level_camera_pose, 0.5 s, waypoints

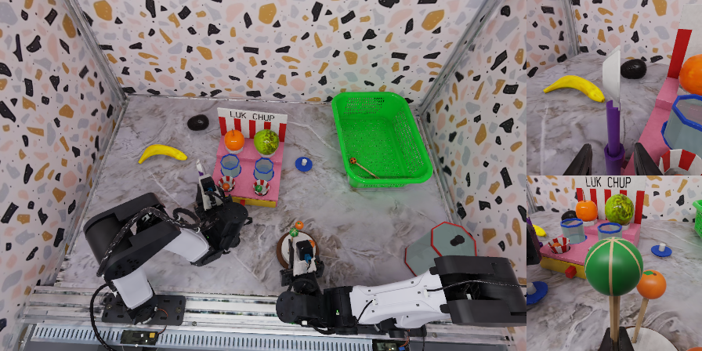R 86 730 250, -22 20 95, 98 1 22, 4. L -148 746 423, -39 12 91, 92 1 40, 31. Camera 843, 2 85 53, 100 -2 0
R522683313478520595598501522004 L463686356461512591592501540031

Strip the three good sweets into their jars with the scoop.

R522683313478520595598501522000 L461686363462512592593501538032
